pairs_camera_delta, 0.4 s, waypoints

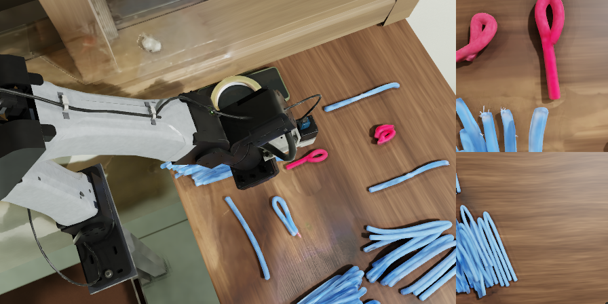R 221 348 348, 45 15 88, 35 88 -33, 92. L 63 16 761, 41 18 90, 31 90 -32, 4. Camera 758, 0 -34 -94

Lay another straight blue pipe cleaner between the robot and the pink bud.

R: rotation rx=+0.0 ry=+0.1 rz=+0.0 | L: position x=+39 y=-2 z=-19 rotation rx=+1.6 ry=+7.0 rz=+22.4 grip=-4
